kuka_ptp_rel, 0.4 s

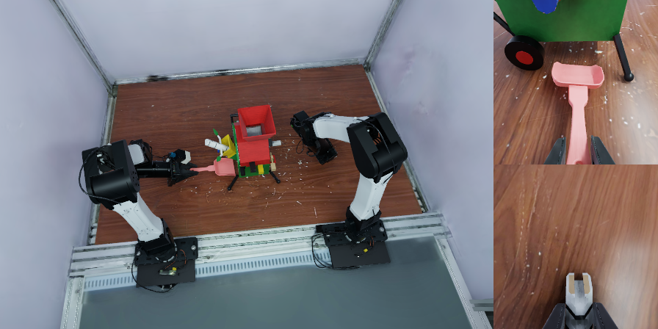R joints 22 105 59 -51 32 97, 284 -286 20, 8 -54 -84, -96 -26 7, 20. L joints 12 102 45 -42 63 104, 257 210 52, 12 -89 -45, -99 -11 -5, 18. Camera -199 45 936, 46 -2 -89, -9 -100 -2

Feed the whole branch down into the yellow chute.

R: PTP_REL {A1 -0.04, A2 0.01, A3 -0.09, A4 -0.05, A5 0.14, A6 0.10}
R: GRIP(17.8)
L: PTP_REL {A1 0.08, A2 0.30, A3 -0.07, A4 0.10, A5 0.38, A6 0.20}
L: GRIP(0.0)
